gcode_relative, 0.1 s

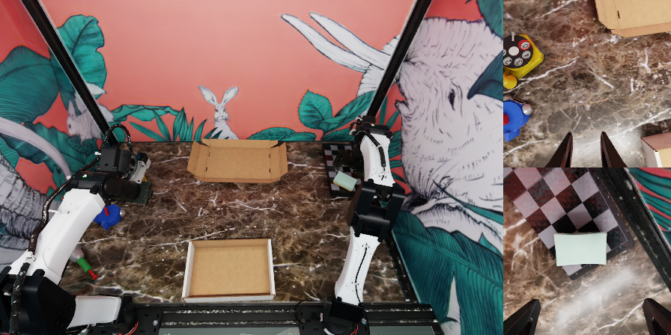R 446 -434 141, 15 -13 -98, -58 -81 2, 95. L 329 269 194, 49 -8 -87, -17 -98 0, 29. Camera -126 -58 870, 64 -1 -77, -1 -100 0

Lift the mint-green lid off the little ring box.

T1 G91 G1 X1.5 Y-1.2 Z-2.2 A0.0 B0.1 C-0.2 S96.0
T2 G91 G1 X0.0 Y0.0 Z0.0 A0.0 B0.0 C0.0 S30.0
